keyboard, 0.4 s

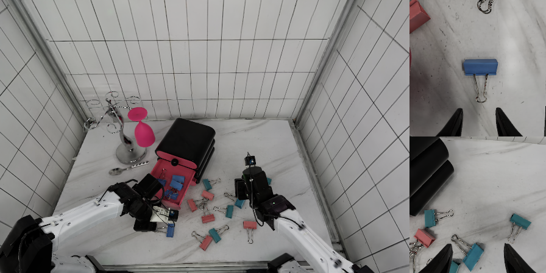R 155 755 418, -7 66 75, 99 -1 10, 60. L -183 839 289, 23 97 -1, -7 0 -100, 40. Camera 901, 0 76 65, 100 0 0

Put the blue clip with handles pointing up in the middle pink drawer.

R> x1 L> d2 f20 s1 x1
